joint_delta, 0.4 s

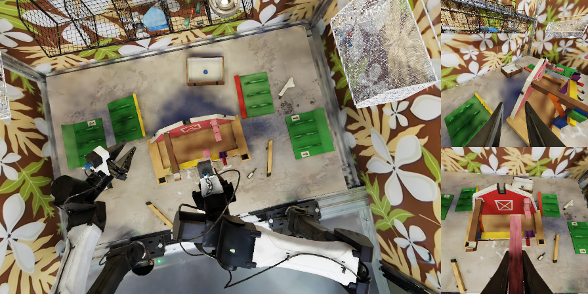R joints 67 88 86 -67 41 57, 229 -40 254, 70 -1 -72, 3 -100 4, 18. L joints 4 77 33 28 50 9, 360 194 208, 66 -74 -17, -74 -67 7, 34. Camera 248 -70 867, 8 -2 -100, -21 -98 0

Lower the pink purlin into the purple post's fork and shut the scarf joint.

R396447407651445364482
